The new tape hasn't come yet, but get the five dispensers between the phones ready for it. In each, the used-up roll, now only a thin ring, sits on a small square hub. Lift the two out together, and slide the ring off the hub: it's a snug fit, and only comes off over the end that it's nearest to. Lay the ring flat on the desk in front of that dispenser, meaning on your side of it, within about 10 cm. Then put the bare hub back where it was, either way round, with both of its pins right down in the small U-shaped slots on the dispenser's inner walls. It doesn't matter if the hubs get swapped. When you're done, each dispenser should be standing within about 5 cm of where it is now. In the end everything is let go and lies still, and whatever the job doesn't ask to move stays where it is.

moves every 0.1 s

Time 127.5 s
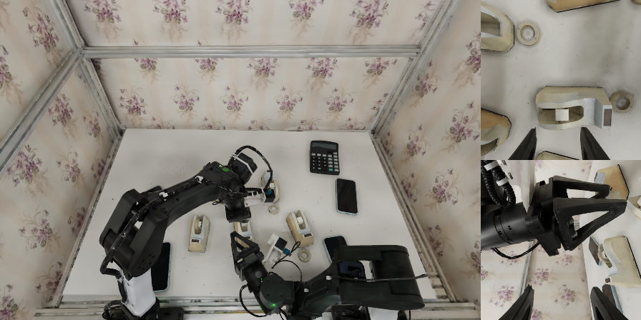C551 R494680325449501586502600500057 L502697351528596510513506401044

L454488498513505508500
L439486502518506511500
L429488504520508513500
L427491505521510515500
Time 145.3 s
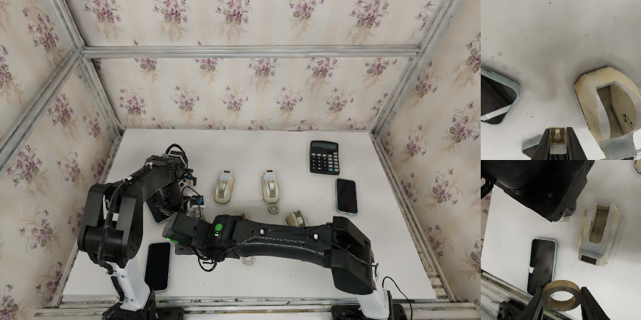C551 R462690326461583539592534521035 L451709354504600493592493461017

R527577482493481455490 L482537516507504506490
R528569484494484464490 L482523515507501506490
R524559486495487471490 L483515514506499505490
R520541488497491480490 L482511510505498505490
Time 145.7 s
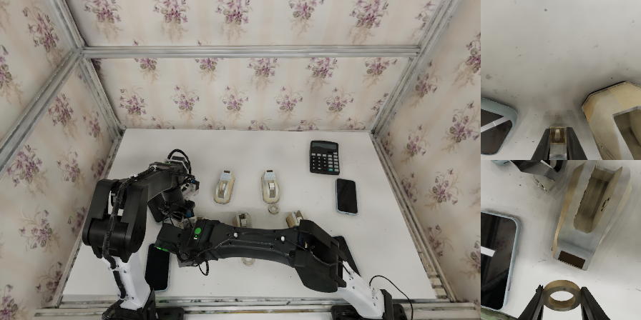C551 R465706324480593531595510531035 L451715356504600496590494456017

R515529490498493486490 L482510507503497506490
R512520491498495489490 L481509504502496506490
R511518492498496490490 L481508504502496506490
R511517492498497491490 L482508504502496506490
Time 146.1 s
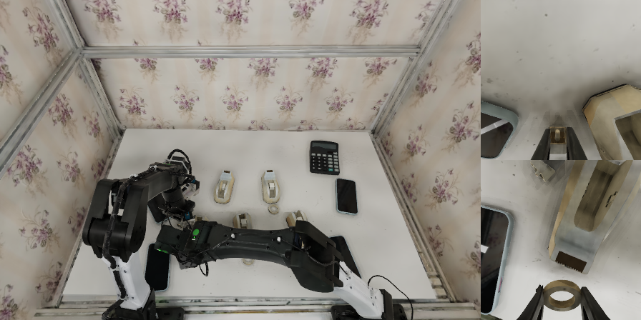C551 R466709324483594530594506534035 L451716357504600497590495456017

R512518492498497491490 L482508504502496506490
R512518492499498491490 L484507503502496505490
R512518492499498491490 L488504503501497503490
R512516493499498491490 L491504502501498503490
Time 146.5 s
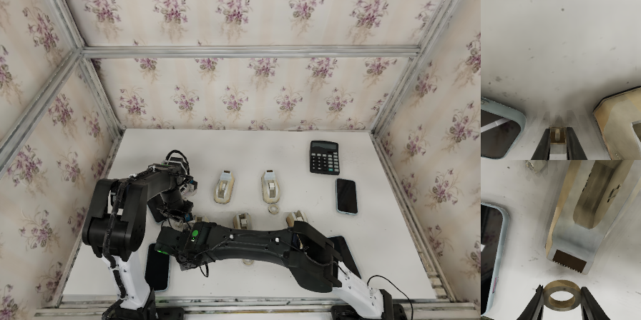C551 R467711323486595529594503535035 L449717357502600498590497457017

R509512494499498493490 L491504502501498503490
R506505497500499496490 L491504502501498503490
L491504502501498503490
R499497501 L492504502501498503490
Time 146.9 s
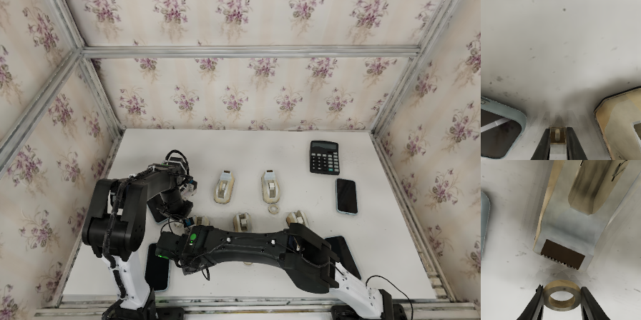C551 R469714322491596528593498536035 L449717357502600498590497457017

R499497501 L492504502501498503490
R499497501 L492504502501498503490
R498497501 L492504502501498503490
R498497501 L492504502501498503490
R499498501 L492503502501498503490
